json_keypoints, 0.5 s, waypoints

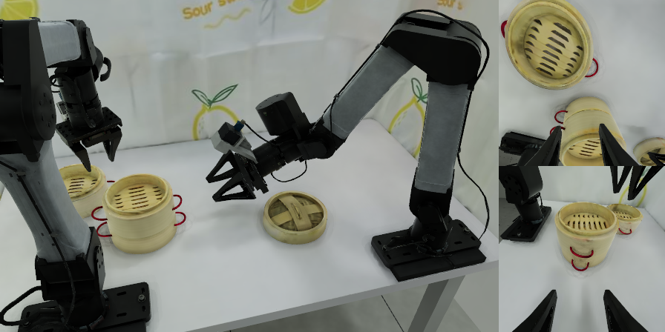R 176 63 88, -4 91 -41, 100 5 3, 55. L 260 278 132, 5 1 -100, 46 -89 2, 45. Camera -422 148 595, 77 -20 -60, -25 -97 0
{"right": {"points": [180.2, -46.0, 137.6, 138.7, 61.4, 87.3, 213.3, 65.2, 89.2]}, "left": {"points": [254.0, 277.1, 251.8, 274.6, 248.8, 132.4, 244.6, 306.9, 131.4]}}

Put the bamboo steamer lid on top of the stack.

{"right": {"points": [160.3, -112.8, 171.8, 145.9, -16.9, 91.6, 219.2, -34.9, 92.4]}, "left": {"points": [314.4, 288.4, 217.2, 339.8, 261.6, 98.4, 320.6, 324.2, 98.2]}}
